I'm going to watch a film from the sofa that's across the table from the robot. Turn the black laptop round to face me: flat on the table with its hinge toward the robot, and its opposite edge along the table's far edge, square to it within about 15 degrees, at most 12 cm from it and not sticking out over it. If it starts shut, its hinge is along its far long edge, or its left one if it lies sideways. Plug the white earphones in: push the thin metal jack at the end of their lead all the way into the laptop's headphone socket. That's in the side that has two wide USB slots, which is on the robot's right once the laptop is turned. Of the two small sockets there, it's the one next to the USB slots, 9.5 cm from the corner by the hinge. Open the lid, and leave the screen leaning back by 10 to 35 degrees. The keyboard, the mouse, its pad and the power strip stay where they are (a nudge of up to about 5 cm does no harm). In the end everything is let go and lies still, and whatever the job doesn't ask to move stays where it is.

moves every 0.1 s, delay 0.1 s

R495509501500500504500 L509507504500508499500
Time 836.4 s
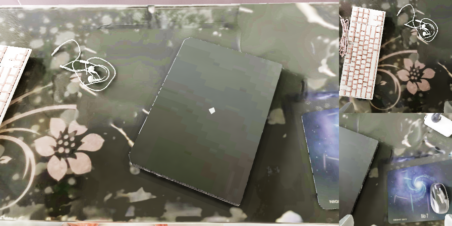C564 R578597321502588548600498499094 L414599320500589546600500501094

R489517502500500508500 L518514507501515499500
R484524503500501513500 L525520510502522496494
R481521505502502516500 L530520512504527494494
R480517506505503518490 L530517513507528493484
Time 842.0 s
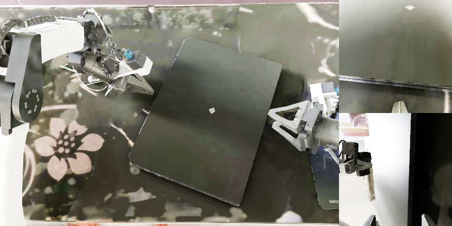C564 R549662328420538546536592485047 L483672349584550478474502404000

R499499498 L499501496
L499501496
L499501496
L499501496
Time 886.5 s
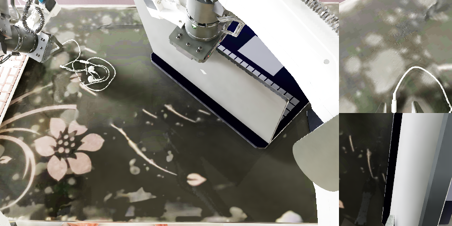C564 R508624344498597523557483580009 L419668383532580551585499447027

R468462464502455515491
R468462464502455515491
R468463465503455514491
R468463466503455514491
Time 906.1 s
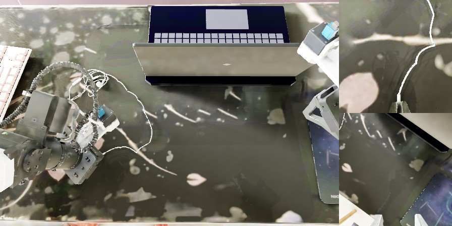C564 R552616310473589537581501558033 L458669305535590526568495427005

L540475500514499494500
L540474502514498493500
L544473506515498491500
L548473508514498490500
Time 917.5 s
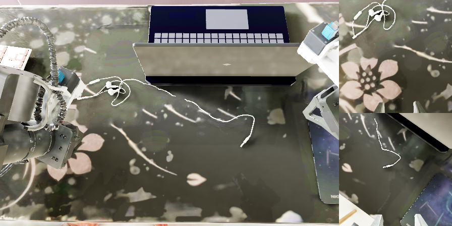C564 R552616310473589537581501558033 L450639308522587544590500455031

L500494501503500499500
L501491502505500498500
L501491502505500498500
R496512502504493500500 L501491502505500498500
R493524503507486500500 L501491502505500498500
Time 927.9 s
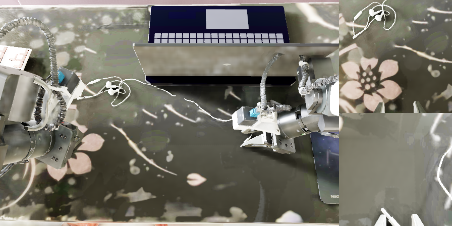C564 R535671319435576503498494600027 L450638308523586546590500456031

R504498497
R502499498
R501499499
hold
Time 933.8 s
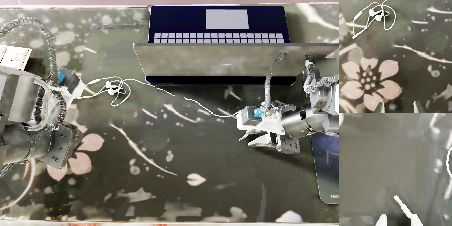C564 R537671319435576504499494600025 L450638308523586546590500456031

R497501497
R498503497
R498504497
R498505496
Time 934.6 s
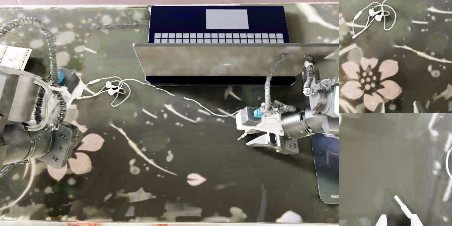C564 R536671320434575505499492600025 L450638308523586546590500456031

R500505495497500498500
R500505495497500498500
R500504495497500498500
R500505495497500498500
R500505495497500498500
R500505495497500498500
R500504495497500498500
R500505495497500498500
R500504495497500498500
R500499495497500498500
R500493495497500498500
R500490495497500498500
R500487495497500498500
R498487499497502498500
R496487502497504498500
R494487506498506499500
R493487509499506500500
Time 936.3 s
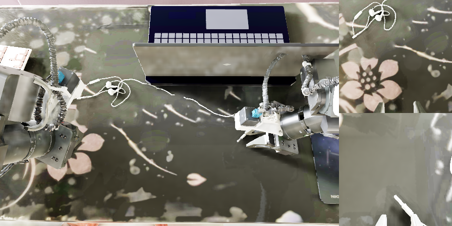C564 R536671319436577504501496600025 L450638308523586546590500456031

R494487511501506500500
R495488512503504501500
R496490512504503501500
R497490511505502501500
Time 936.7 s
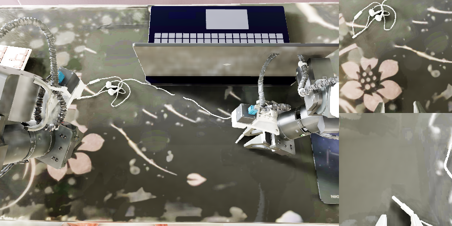C564 R535671319437577503505500600025 L450638308523586546590500456031

R497490511506501501500
R497490510505501501500
R497490510505500501500
R497490509506500501500
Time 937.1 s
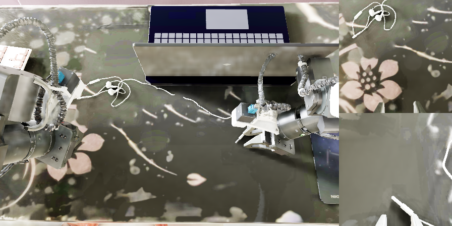C564 R535671319437577503506501600025 L450638308523586546590500456031

R497490509506500501500
R497490509506500501500
R497490509505500501500
R497490509506500501500
R497490509505500501500
R497490508505500501500
R497490507504500502500
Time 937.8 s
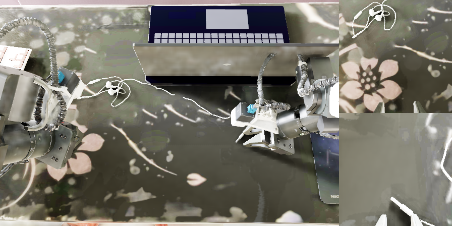C564 R535671319437578504506499600025 L450638308523586546590500456031

R497490507504500502500
R497490507504500502500
R497490507504500502500
R497490507504500502500
R498490506504500501500
R498491504
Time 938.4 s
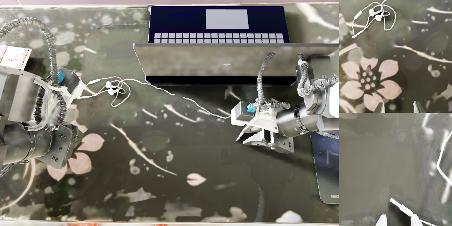C564 R535671321437577506506497600025 L450638308523586546590500456031

R498493504
R498496503
R498496502
R499496502
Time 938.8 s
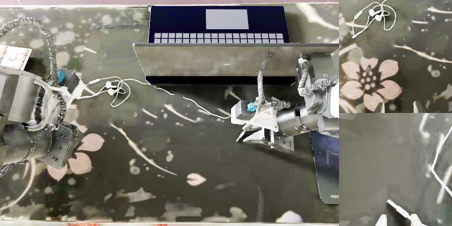C564 R534670321437577508506495600025 L450638308523586546590500456031

R499496502
R499496502
R499496502
R499496502
R499496502
R499496502
R499497502
R499497502
R499498502
R499498501
R499498501
R499498501
R499498501
R499498502
R499498501
R499498501
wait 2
R499497498502496494505
R498495495503492488505
R499495493505489481500
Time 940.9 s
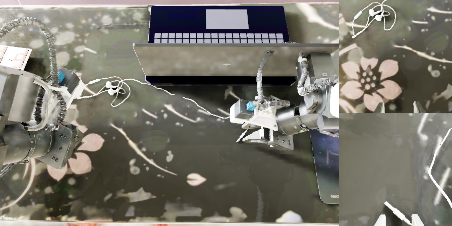C564 R533668321439579508503492600029 L450638308523586546590500456031

R503497490504488477500
R506498491505488475500
R509500491505488474500
R511501491505488473500
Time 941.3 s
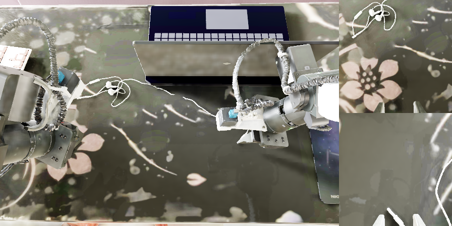C564 R530665320454588507488486598030 L450638308523586546590500456031

R513503491505488472500
R514504492504487472500
R515504494504486472500
R516504498504485473500
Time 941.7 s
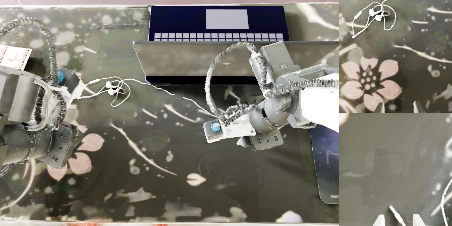C564 R529665318473596509472483594030 L450638308523586546590500456031

R516506499504484473500
R517509500503483473500
R518512500502483472500
R518514501501483471500
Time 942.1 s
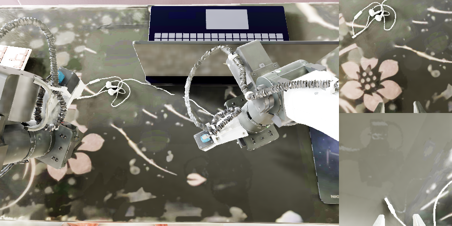C564 R529664319490599514454483587030 L450638308523586546590500456031

R518513502502482471500
R518512503502482471500
R519512504502482471500
R519513504501487476500
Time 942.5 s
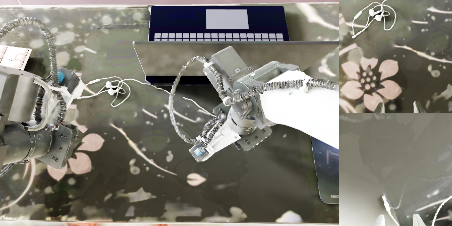C564 R529665321507598519437490577030 L450638308523586546590500456031

R519514503499492482500
R518513502498495487500
R515511501498497490500
R513510501498498491500
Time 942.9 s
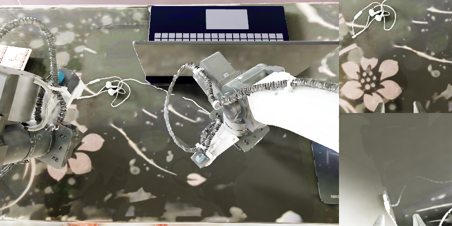C564 R530667321514597521432494573030 L450638308523586546590500456031

R513510501498498491500
R513510501498498492500
R512509500498499492500
R512509500498499492500
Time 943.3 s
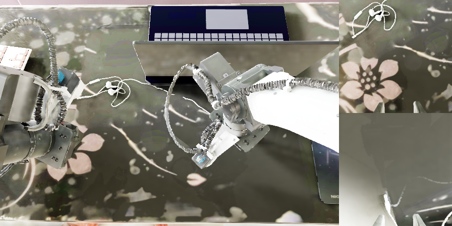C564 R531667321515597520432495573030 L450638308523586546590500456031

R512509501499499492500
R512509501499499492500
R512509500498499493500
R511509500498499493500
R511509500498499493500
R511509500498499493500
R511509500498499493500
R511509500498499493500
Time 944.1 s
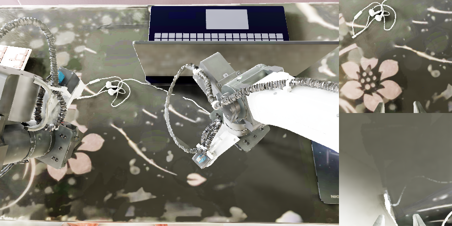C564 R531667322516597521432496573030 L450638308523586546590500456031

R510508500499499494500
R508504500499499495500
R505502500500499497500
R504502499
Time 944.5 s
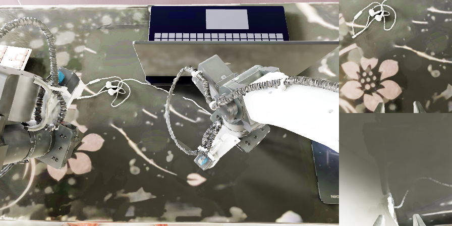C564 R532669322519596520431499572030 L450638308523586546590500456031

R503502499
R503502498
R503502498
R503502498
R503502499
R503502499
R503502498
R502502498
R502502498
R506503497
R509504497
R509504496
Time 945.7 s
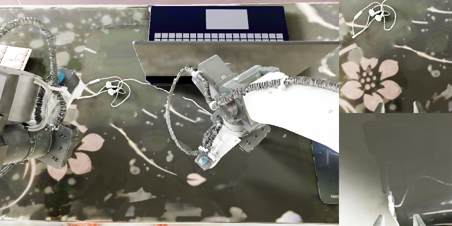C564 R533669322520596520430499571030 L450638308523586546590500456031

R508506496499501499495
R506507497500501500495
R505509498500501500494
R505510498
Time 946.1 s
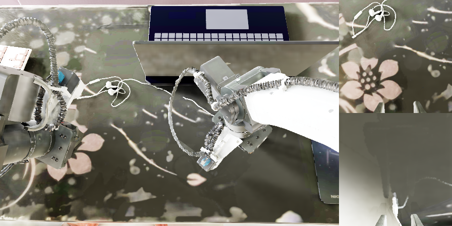C564 R534670321520596520430500571024 L450638308523586546590500456031

R504510498
R504510498
R504510497
R504508497
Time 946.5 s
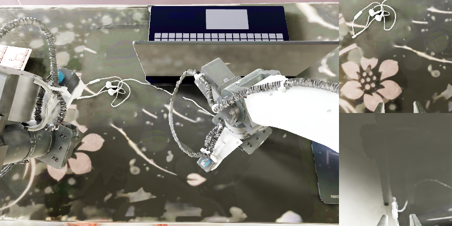C564 R534671322520596520430499572023 L450638308523586546590500456031

R504507497
R505506497
R505506497
R505506496
R505506496
R505506496
R505506496
R505506496
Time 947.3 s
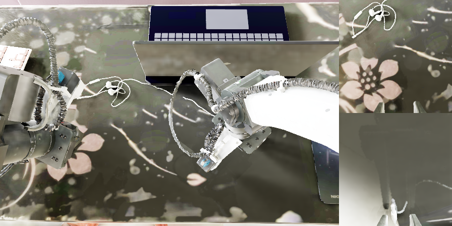C564 R534672322520596520430499572023 L450638308523586546590500456031

R504505497
R503504499
R503503499
R502503499
R503503499
R502503499
R502503499
R502503499
R503503499
R503503499
R502503499
R502503499500500500494
R503503499500500500494
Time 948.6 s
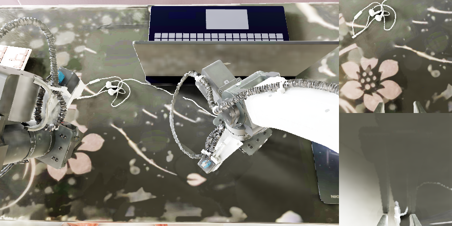C564 R534672321520596520430500572021 L450638308523586546590500456031

R502503498499500500489
R502504498499500500491
R502503498499501500495
R501503497
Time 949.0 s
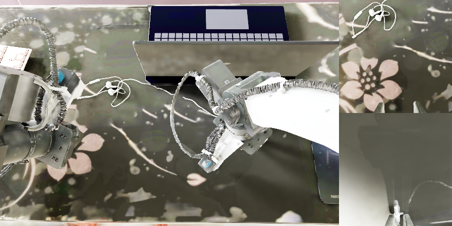C564 R535672322521596521430499572009 L450638308523586546590500456031

R501503497
R501503497
R501503497499500500495
R501503497499500500495
R501503497498500500495
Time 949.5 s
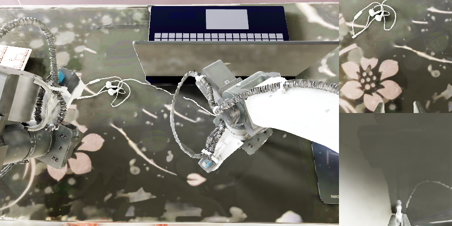C564 R534672322521596521430499572004 L450638308523586546590500456031

R501503496
R501503496
R502503496
R501503496498500500504
R501503496
R501502496
R502501496
R501495493499508502500
R501490490500516504500
R501487488500523506500
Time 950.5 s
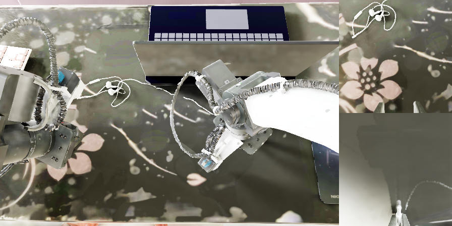C564 R535672322521595521433498574004 L450638308523586546590500456031

R500485486499526508500
R498485486498528509500
R495486489498529511500
R493486492498529513500
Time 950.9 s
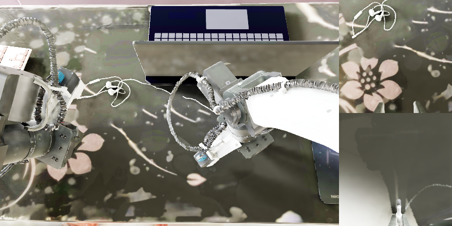C564 R536672319521596515453496588004 L450638308523586546590500456031

R491487493498529514500
R490487493498529514500
R488487492498529515500
R487488491497529515500
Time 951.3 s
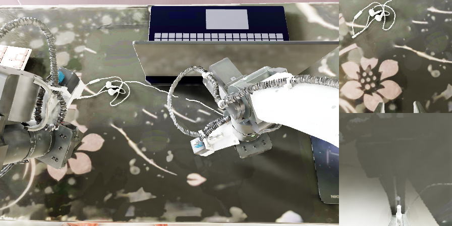C564 R536672318516598510478494597004 L450638308523586546590500456031

R487488491497528516500
R487488491496528516500
R487489490496528516500
R489491490497526515500
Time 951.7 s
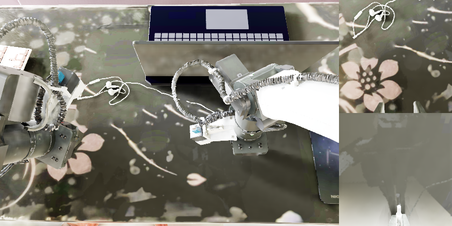C564 R534672317507600505504495600004 L450638308523586546590500456031

R490493491498524514500
R491496493499519512500
R490499497501514512500
R490501498501511511500
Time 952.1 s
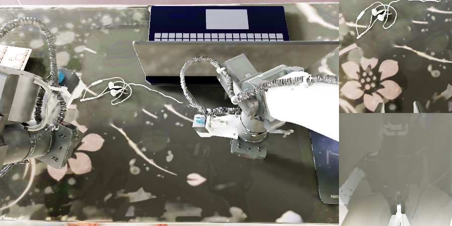C564 R534672315500600503523497597004 L450638308523586546590500456031

R490501498501507509500
R490501498500505507500
R491501497499503506500
R491501496499503506500
